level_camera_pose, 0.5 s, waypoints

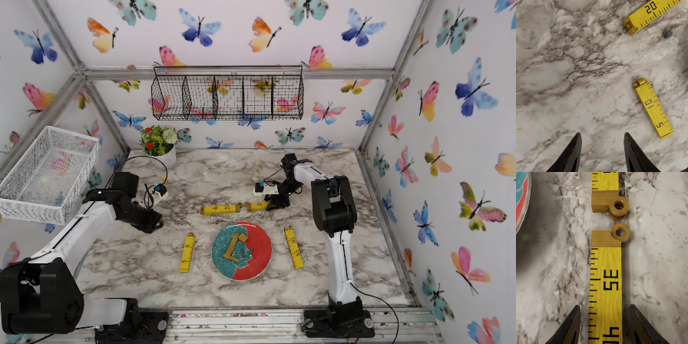R 40 863 540, -58 81 -9, -10 3 99, 45. L -343 759 404, 17 94 28, 88 -1 -48, 43. Camera 884, 0 77 63, 100 0 0
R510716385442581491490503599045 L414690351517594528588499452043

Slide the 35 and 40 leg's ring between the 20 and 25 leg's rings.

R535713387457590494492503600031 L414690351517594528587499452043
